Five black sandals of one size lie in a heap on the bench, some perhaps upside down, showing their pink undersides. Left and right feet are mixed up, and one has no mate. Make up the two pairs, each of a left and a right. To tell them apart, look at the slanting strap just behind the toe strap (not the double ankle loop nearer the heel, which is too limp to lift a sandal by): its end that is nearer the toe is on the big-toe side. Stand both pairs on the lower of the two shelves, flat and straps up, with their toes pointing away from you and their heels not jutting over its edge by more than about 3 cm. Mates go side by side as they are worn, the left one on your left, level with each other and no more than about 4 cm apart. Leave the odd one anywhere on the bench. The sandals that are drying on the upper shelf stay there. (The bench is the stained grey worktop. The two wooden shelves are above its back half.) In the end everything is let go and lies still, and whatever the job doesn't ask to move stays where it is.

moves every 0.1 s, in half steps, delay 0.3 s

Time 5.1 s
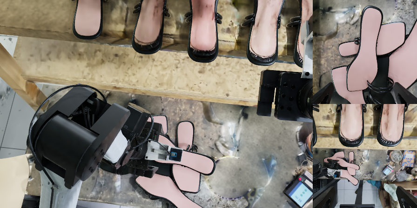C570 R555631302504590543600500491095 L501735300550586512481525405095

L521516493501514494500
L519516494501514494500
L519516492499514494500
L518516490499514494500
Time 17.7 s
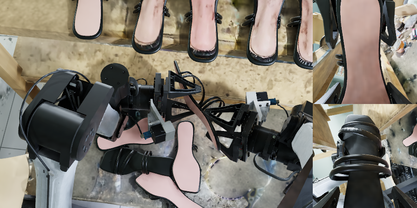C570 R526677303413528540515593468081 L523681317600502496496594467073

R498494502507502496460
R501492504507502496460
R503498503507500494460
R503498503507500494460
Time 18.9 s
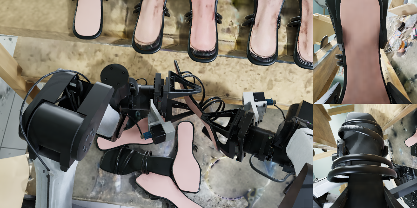C570 R524677303413527541514594469049 L523681317600502496497595468073

hold
L500502502498500500523
L500502500498500500523
L500502500498500500520
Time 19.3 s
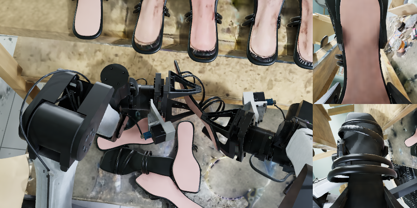C570 R524677303413527541515594469049 L523681317600502496497595468072

R498496500
R498494500501500506490
R498492500501500506490
R498494500501500506490 L472498502
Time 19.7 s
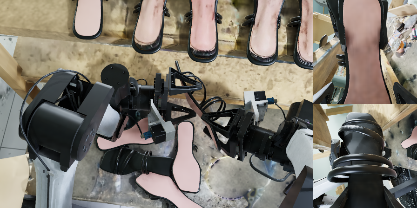C570 R525678303414530541519593470049 L523681317600502496496594467094

R498494500499500506490 L442498504
R498494500499502506490 L435498502
R508502509507504494490 L427496495490492502500
R518512517516506480490 L430492486482486504500
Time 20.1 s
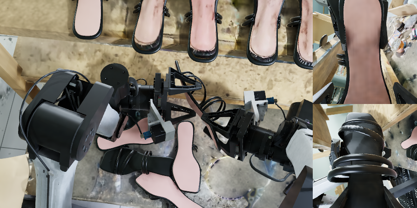C570 R525678303414530541519594471049 L521682318600502496497594466094

R525520521524510466490 L427492485473478506500
R529528522526512458490 L426498489466472505500
R532534528527514451490 L431508492462468504500
R538536535528516449490 L435514491458464505500
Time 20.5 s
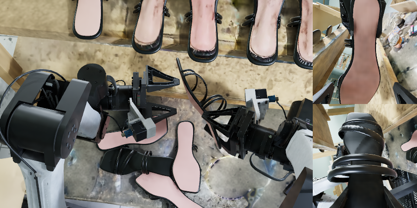C570 R525677305415531543521594475049 L509681319600504505498592460094

R541536538528518447490 L438516495458462505500
R539534541530518447490 L438512495458462503500
R542532544532520446490 L438516497458462503500
R544528546534522446490 L440520494455460501500
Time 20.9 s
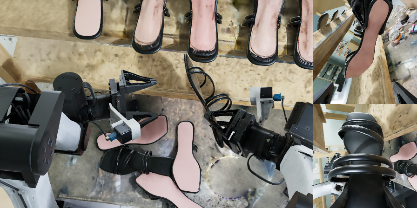C570 R528681307424540551538591486049 L498681318597508521504583445094

R547524549535522444490 L441522494455460501500
R550518553537522443490 L443524492455460501500
R553512556539524441490 L443526492455460499500
R553508556539524441490 L443528490455458499500
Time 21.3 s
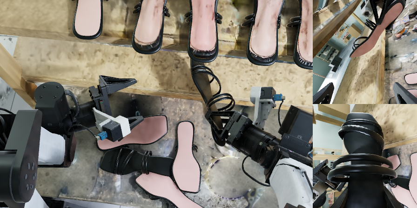C570 R531686309436548560556583493049 L488682318591515538516572432094

R555506556539524441490 L445530489455458499500
R557502557538524439490 L445532489455458499500
R562506560536526437490 L445532489454458497500
R564508560533526436490 L444536485454458497500
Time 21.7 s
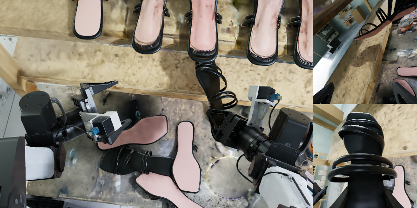C570 R534691313450553569572569500049 L479683317582524553531559425094

R569510565531526434490 L445538483452458496500
R574510568529526433490 L447538481454456495500
R576508578525526433490 L447540481452456496500
R579502592524526431490 L446540479452456496500
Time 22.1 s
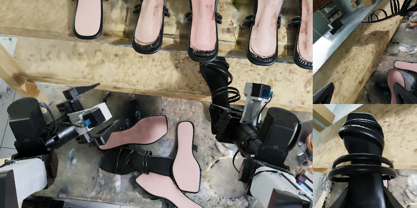C570 R538695319466556576587550502049 L470685317569534564547545424094

R577486611525526435490 L449538480456460497500
R573476622524524440490 L454532483461464498500
R567472613523524446490 L459524488467468499500
R559480596512522461490 L455518491467466499500
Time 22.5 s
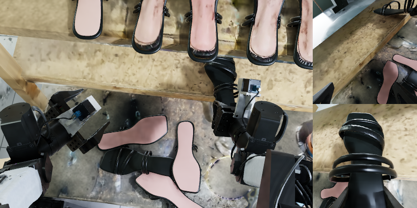C570 R543704326484562577597525500049 L462688315555547569564530429094

R551494575503520475490 L449516490467462499500
R541500551501518484490 L444516487465458499500
R534506527501518487490 L444516485463458500500
R528508508502516489490 L459512488471470500500
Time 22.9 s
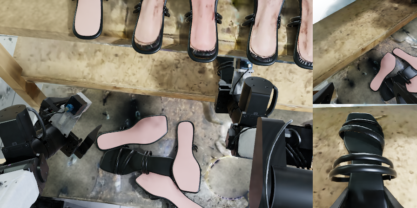C570 R547705341497561579600506499049 L456692313543559568576517437094

R526500507504516491490 L463512487473472500500
R525492511509514492490 L465510487475472499500
R525492511509514492490 L465508489477472499500
R525492511509514492490 L472502494484480501500
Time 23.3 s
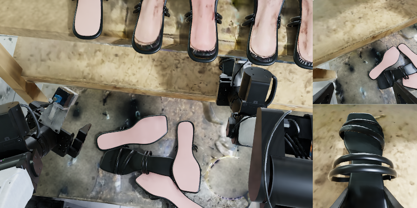C570 R549706344499563578600503498049 L449694312531569565586508450094

R525492511509516492490 L476502495488484501500
R522492510509514492490 L477502497488484501500
R520492508507512494490 L477500497488484501500
R515492505505510495490 L475500499488484501500
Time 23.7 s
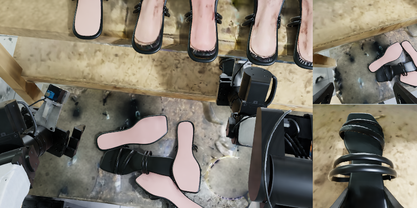C570 R549706345500563578600503497049 L445695310524576560592503460094

R511492504503506497490 L477502497488484501500
R505494503 L479504496488486501500
R498494502 L485502497492490500500
R497494503 L490502500496494501500
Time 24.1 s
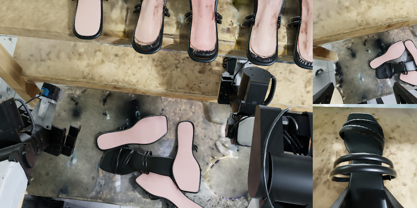C570 R552706345506561579600499492049 L442695309519580557594501467094

R496496501 L494500501
R496498501 L497500503
R496498501 L497500503
L497498505
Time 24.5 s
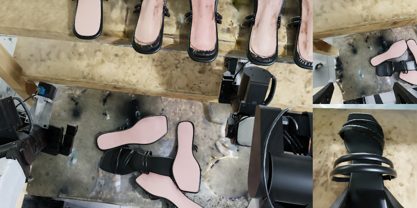C570 R552706346508561579600499491049 L440696308516582555596500471094

L497498505
L499498504
L498498502
hold
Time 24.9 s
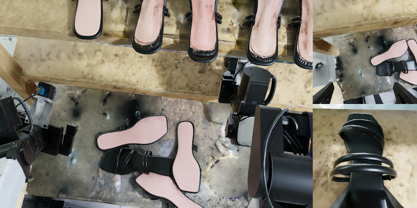C570 R552706346508560579600499491049 L440696308516582554596500472094

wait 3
R500498500500500500532
R500498500500500500532
R500500500500500500527
R499506494
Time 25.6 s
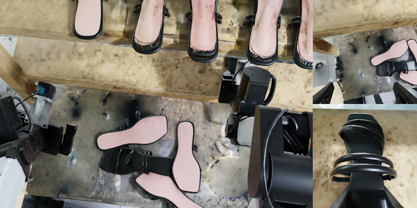C570 R552706346508560579600499491051 L440696309516582554596500472094

R499508494
R498508492
R496500464
R493490436
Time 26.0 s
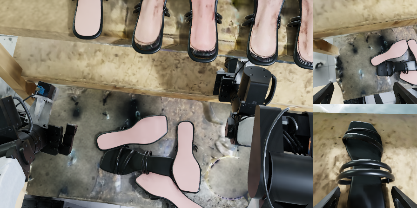C570 R552704347508558581600499491080 L440696309516582554596500472094

R491484420
R491480420
R493488420
R492498412
R497498435
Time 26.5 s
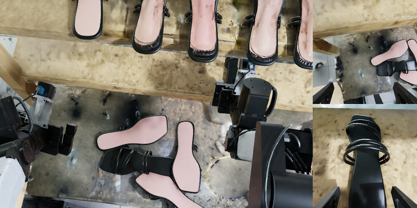C570 R551703337508560580600499491080 L440696309516582554596500472094

R486508446492500500500
R475522448481500498500
R472532447475500497500
R466556448467502497500
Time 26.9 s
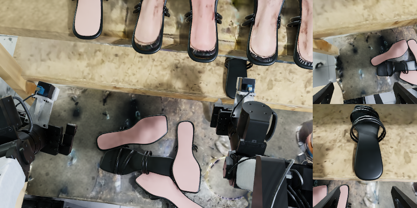C570 R549702324507561579600499491080 L440696309516582555596500472094

R469576449463506498500
R465586452460506496500
R467594452458508497500
R469588458460508494500
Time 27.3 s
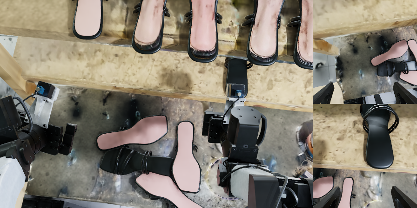C570 R542704319505567574600498495080 L440696309516582555596500472094

R472578465464510493500
R470578465466510493500
R471580461464510493500
R473582459463510491500
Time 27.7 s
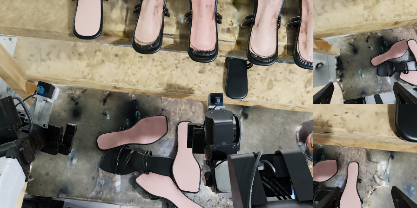C570 R534717313504580560600497498080 L440696309516582555596500472094

R472582457463508491500
R474580456463508491500
R479576457465508491500
R492558461472508492500
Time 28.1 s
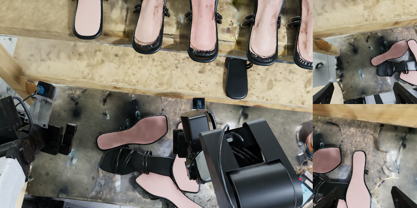C570 R526728309505588548600495498080 L440696309516582555596500472094

R504552471474508491500
R512550477476508491500
R512552481476506491500
R512548477476504491500
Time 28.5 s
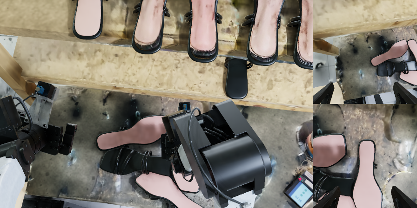C570 R519737307506593537600494499080 L440696309516582555596500472094

R513542473476502491500
R513538473478502492500
R512536471478502494500
R512536469478502494500
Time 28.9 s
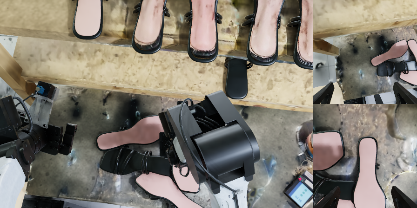C570 R519742308508595531600493497080 L440696309516582555596500472094

R512536471478502494500
R513532473480502494500
R514526470482502494500
R516522468485502495500
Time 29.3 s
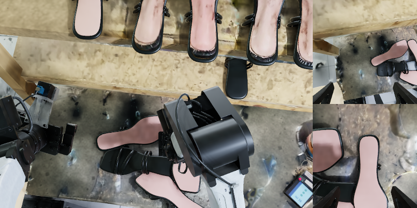C570 R518745308508596527600492497080 L440696309516582555596500472094

R516520468485502495500
R516520468487502495500
R516520470487502495500
R513516473487502495500
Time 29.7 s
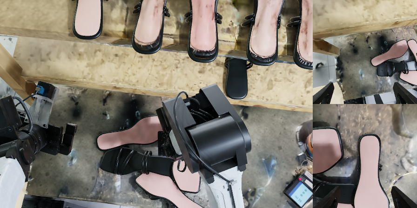C570 R518746309509596525600492498080 L440696309516582555596500472094

R509510484491502496500
R503502493
hold
hold
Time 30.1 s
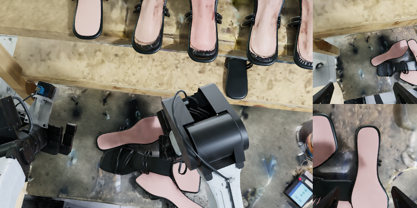C570 R519749305511597520599490498080 L440696309516582555596500472094

hold
R501524522516500501500
R500548541533500499500
R500544539533500499500
R503540526524498499500
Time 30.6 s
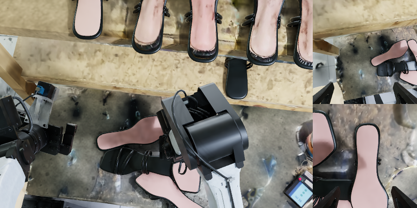C570 R519749305511598519599489497080 L440696309516582555596500472094

R503530522516498499500
R503532516512498498500
R506534509505498497500
R506524509505498497500
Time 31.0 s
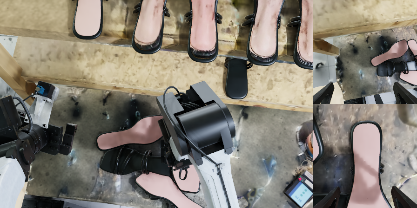C570 R520758305512596525599489496080 L440696309516582555596500472094

R503516514506498499500
R502510512506498499500
R504508507
R505506503
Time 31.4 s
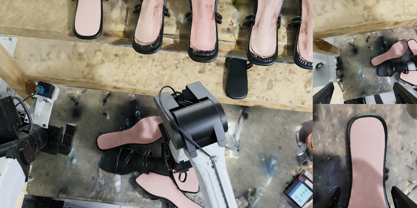C570 R521764305512596526599488496080 L440696309516582555596500472094

R507504503
R507502503502498498460
R506502501502498498460
R500502500500496500460
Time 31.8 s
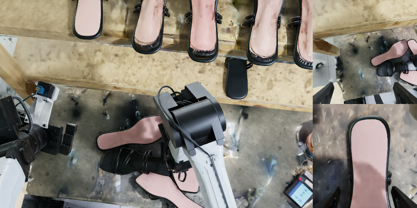C570 R521765306512596527599489496080 L440696309516582555596500472094

R498502500500496500460
R498502500500496500460
R498502500500496500460
R498476500
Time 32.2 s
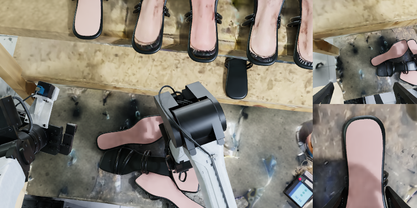C570 R521765306513595527599488495061 L440696309516582555596500472094

R500452500
R498418502
R498386509
R495408515
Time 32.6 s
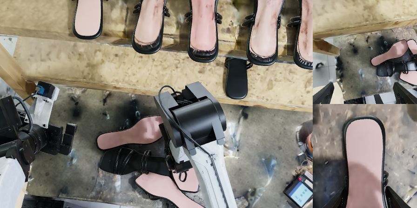C570 R521765306513595527599488496061 L440696309516582555596500472094

R497444515
R501478504
R503490495
R502488500
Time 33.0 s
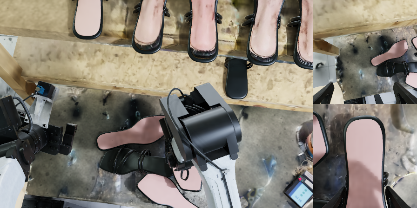C570 R521752306512595528599488498061 L440696309516582555596500472094

R501488504
R499488506
R500488508
R498488511
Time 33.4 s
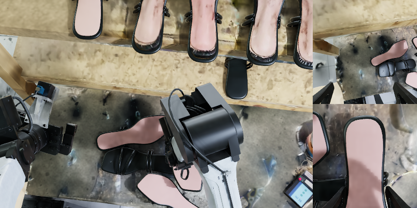C570 R521752305512596526599488498061 L440696309516582555596500472094

R500492508
R501496504
hold
hold
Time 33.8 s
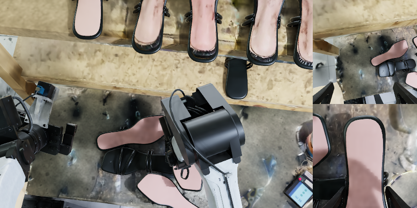C570 R521751306512596527599488498061 L440696309516582555596500472094

R499478496511488502490 L508502500487496488489
R496454493522476506490 L518504498477492478489
R490438500531464510490 L526506497467490468494
R479434515534456515490 L536514486460488464500
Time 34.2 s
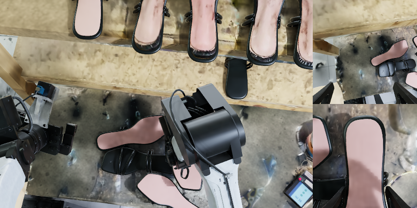C570 R521750306512595527599488498061 L440695309516582555596500472092

R466436532539450518490 L543518479452486459500
R461436537541446520490 L546518474451484459500
R456436534541444518490 L548518474450484457500
R456438532541444518490 L549516471450484457500
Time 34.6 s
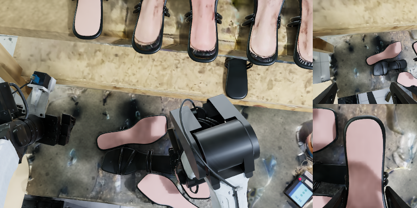C570 R523743300505593536599490510061 L441695311522586546596487477084

R454436532541444518490 L551516469450484457500
R454434532543442520490 L553512468448484458500
R453434530543442520490 L553510470448484456500
R453434530545442519490 L553508470448484456500
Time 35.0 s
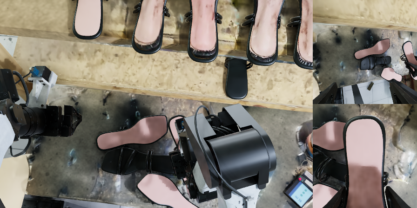C570 R521735300490587548595494530061 L445696311535588531594467488084

R450434527546440517490 L553506468448484456500
R450434525549440518490 L554504466446486456500
R452436523549438518490 L555502468446486456500
R453438518547438519490 L555502468446486456500
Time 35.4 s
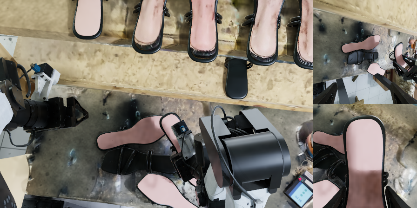C570 R518729301473579555587496549061 L450697311548586518587450502084

R455446511545438519490 L554500466446484456500
R452450504543438520490 L554496466444484457500
R452452504545440519490 L557494468444484457500
R450448504547440521490 L557492470444484457500
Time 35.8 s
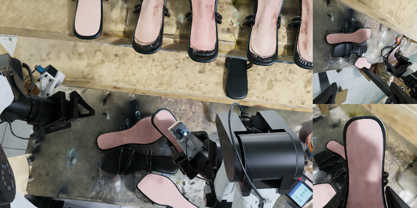C570 R515722304455566560574491566061 L455698311562578506576438518084

R449448503547440521490 L557492470441484455500
R449446501548440523490 L555490472441484455500
R445446499548442523490 L556488474441484455500
R441448494547442521490 L556484474439484456500
